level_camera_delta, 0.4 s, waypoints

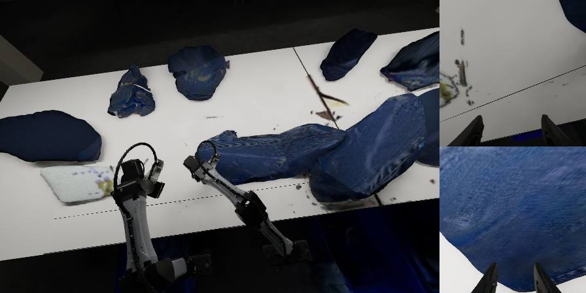R -107 910 297, 8 93 36, 86 12 -50, 40. L -336 746 188, -13 95 29, 92 23 -33, 65. Camera 967, -5 89 45, 100 6 0

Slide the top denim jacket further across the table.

R519464490500507498506 L500499501500500500499
